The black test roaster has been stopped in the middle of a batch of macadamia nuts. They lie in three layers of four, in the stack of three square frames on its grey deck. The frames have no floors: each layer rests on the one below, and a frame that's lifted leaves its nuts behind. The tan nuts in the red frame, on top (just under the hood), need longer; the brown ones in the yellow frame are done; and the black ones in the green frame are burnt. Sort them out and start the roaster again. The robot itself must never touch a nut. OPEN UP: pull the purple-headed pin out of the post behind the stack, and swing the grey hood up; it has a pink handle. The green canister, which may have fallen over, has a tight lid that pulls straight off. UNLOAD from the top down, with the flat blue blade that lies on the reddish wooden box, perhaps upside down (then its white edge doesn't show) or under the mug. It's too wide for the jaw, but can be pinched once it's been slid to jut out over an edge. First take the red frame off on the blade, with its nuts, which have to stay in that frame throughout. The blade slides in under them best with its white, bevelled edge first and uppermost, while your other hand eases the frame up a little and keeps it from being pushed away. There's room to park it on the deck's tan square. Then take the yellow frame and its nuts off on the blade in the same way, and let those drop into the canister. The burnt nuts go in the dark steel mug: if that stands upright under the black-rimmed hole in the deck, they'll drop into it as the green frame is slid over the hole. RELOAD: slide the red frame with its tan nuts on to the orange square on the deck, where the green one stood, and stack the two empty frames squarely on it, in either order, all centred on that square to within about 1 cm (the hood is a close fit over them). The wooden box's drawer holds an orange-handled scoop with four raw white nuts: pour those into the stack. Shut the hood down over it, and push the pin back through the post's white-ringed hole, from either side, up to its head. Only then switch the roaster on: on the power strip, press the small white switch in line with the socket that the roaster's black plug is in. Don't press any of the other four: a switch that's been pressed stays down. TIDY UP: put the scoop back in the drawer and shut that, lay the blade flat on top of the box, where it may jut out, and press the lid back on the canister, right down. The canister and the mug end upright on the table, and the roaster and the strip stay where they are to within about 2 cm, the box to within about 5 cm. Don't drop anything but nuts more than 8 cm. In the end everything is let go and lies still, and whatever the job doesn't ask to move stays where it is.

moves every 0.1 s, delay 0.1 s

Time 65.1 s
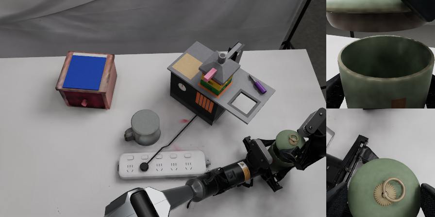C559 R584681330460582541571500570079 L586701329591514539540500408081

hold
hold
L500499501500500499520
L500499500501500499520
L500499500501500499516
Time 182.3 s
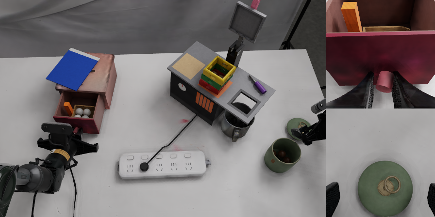C559 R606698352474583549588499548098 L434702349507554584600500491031

R498516503 L499482488
R498516504 L498475482498498502500
R497516504 L498473477497496504500
R497516504 L498472482495495504500
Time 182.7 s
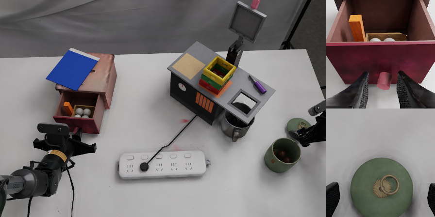C559 R607704353475583550589499547098 L434693344505554584600502493032

R497516504 L497471489494494502500
R496510503 L497474501493496500495
R495505502 L498475512494498499495
R495501502 L498479519495500498500
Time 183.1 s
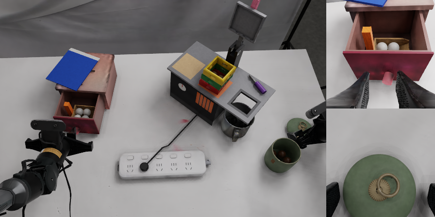C559 R607707353475583550589499546098 L433685343500559581600504497028

R495500502 L498482521495500498500
R495500501 L496485523495501498500
R496500501 L496487525495502499500
R497501501499499500460 L494494525494502499500
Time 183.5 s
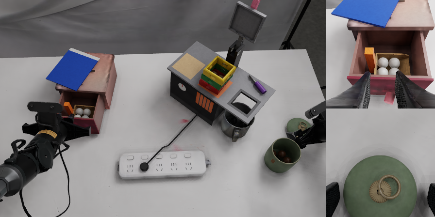C559 R606707353475583550588499547098 L432679350501562579600501497027

R498500500499499500460 L493499525493504500500
R497487499499499500460 L492506523491504500500
R497474498500499500460 L492511521491505500500
R495461497500499500460 L495514515492504500500
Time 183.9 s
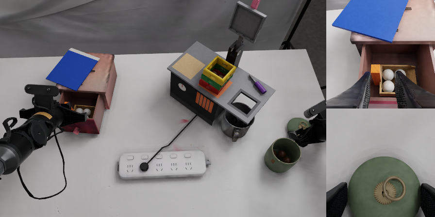C559 R606707353475584549588500547080 L429679357503567574600502494027

R495451497501499500460 L497514511493503499500
R496455498 L499511507494502499500
R496455497 L499511506495502499500
R496454496 L499511505495501499500
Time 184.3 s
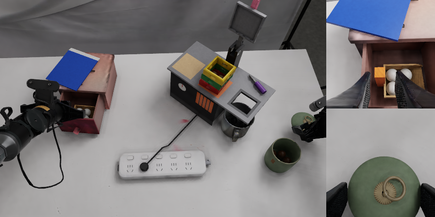C559 R604693352474584548588500547080 L428684360506572569600501491027

R497462497 L499509504496501499500
R490466489 L500504503
R482469481 L500501502
R484477483 L500500502
